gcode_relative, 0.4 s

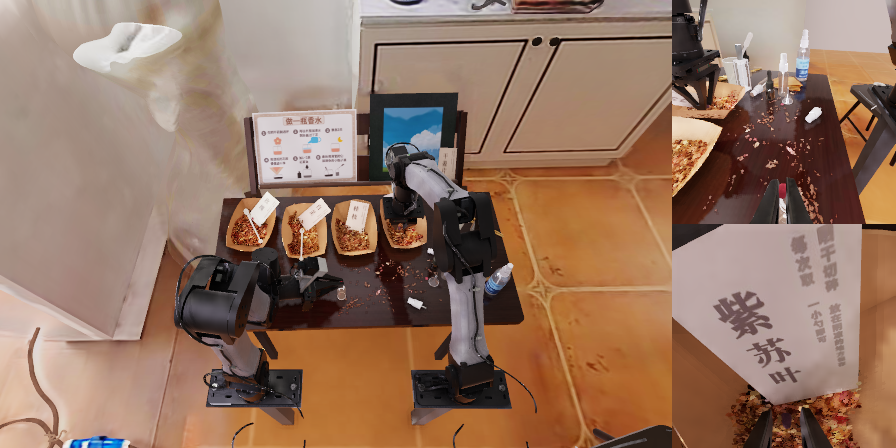R 415 -124 24, 0 -1 -100, 4 -100 1, 22. L 221 43 76, 17 -97 -17, -98 -18 3, 7. Camera -154 30 940, 53 2 -85, 1 -100 -2

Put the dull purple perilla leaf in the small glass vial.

T1 G91 G1 X0.4 Y0.0 Z0.0 A0.0 B0.0 C0.2 S21.2
T2 G91 G1 X0.0 Y0.0 Z-0.1 A0.0 B0.0 C0.1 S2.6
